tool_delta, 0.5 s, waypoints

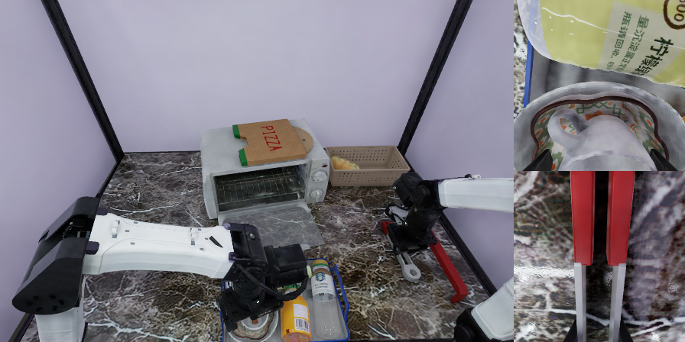R 388 670 422, 1 100 4, 100 -2 6, 25. L -20 623 238, 0 100 1, 93 -1 38, 73. Camera 684, -1 66 75, 100 2 0

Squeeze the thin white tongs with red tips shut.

R500499499500499501475 L501496491502500500500
